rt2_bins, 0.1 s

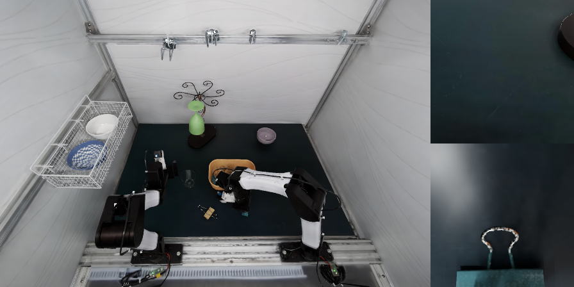R 182 -66 37, -7 -23 -97, 96 -29 0, 33. L 382 319 102, 91 5 -42, 8 -99 7, 88. Camera -133 78 880, 64 -1 -77, -1 -100 1

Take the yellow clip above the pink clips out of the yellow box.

0 128 128 131 128 128 128 159 128 128 128 128 128 128 0
